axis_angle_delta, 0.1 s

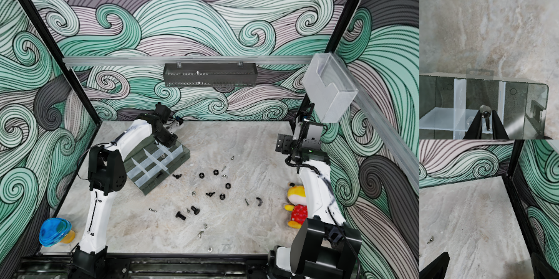R 400 -400 245, 76 -15 -64, -20 -98 0, 92. L 524 109 86, 30 -22 -93, -61 -79 -1, 11. Camera -109 -85 866, 64 1 -76, 1 -100 -1

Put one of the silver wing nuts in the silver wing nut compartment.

left position: 1.1 -0.3 0.3; rotation: -0.64 -0.35 -0.68 3.0; gripper: 0.0
